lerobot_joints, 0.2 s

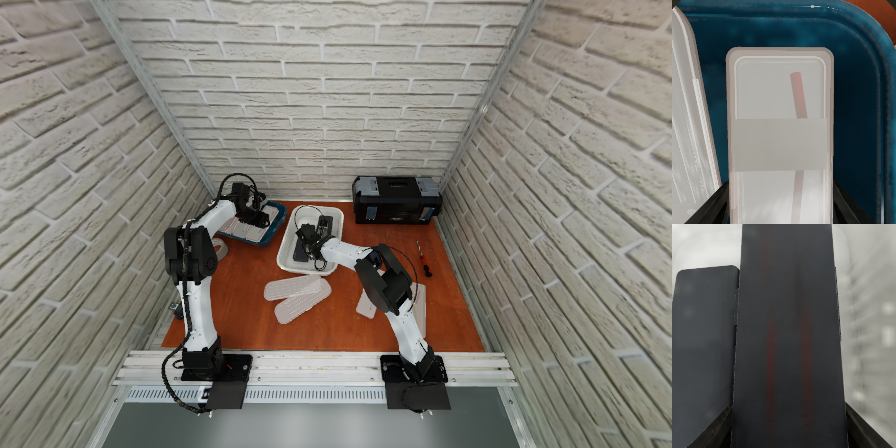R joints 44 126 91 -25 25 45, 428 4 49, 60 1 -80, -11 -99 -9, 69. L joints 1 131 111 -45 9 17, 545 284 75, 40 -15 -90, -31 -95 2, 71. Camera -47 -57 800, 63 0 -78, 0 -100 1
{"right_j1.pos": 43.5, "right_j2.pos": 125.8, "right_j3.pos": 90.9, "right_j4.pos": -25.0, "right_j5.pos": 24.6, "right_j6.pos": 44.7, "right_grip.pos": 74, "left_j1.pos": 0.8, "left_j2.pos": 131.4, "left_j3.pos": 110.9, "left_j4.pos": -44.8, "left_j5.pos": 8.9, "left_j6.pos": 16.7, "left_grip.pos": 76}

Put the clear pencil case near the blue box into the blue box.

{"right_j1.pos": 43.5, "right_j2.pos": 125.9, "right_j3.pos": 91.2, "right_j4.pos": -24.8, "right_j5.pos": 25.4, "right_j6.pos": 44.6, "right_grip.pos": 46, "left_j1.pos": 1.2, "left_j2.pos": 133.9, "left_j3.pos": 107.0, "left_j4.pos": -35.6, "left_j5.pos": 10.2, "left_j6.pos": 17.0, "left_grip.pos": 48}
